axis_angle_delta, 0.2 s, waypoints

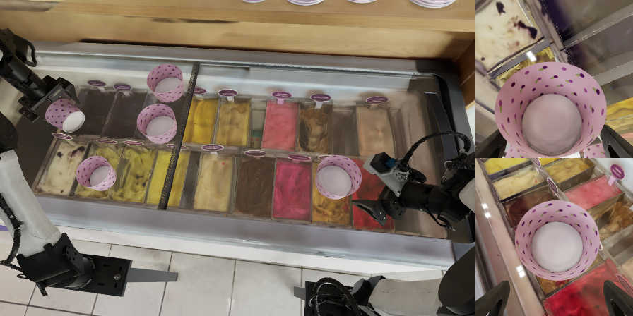R 261 -336 88, 35 62 -71, 86 -50 -1, 94. L 405 493 86, -7 -15 -99, 88 -47 1, 93. Camera 28 -88 730, 40 9 -91, 11 -99 -5

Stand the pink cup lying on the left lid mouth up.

right position: 0.0 0.0 0.0; gripper: 9.4
left position: -0.1 0.2 -1.5; rotation: 0.02 0.86 -0.50 0.6; gripper: 9.4
